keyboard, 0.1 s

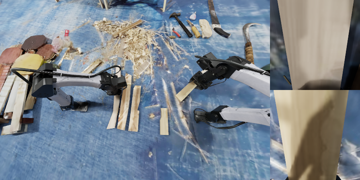R 362 599 241, -8 100 6, 65 9 -75, 45. L -170 694 217, 1 100 4, 100 -1 0, 45. Camera 716, -4 94 33, 100 4 0

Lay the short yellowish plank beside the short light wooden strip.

R> a9 s4 q1 x45 L> x45
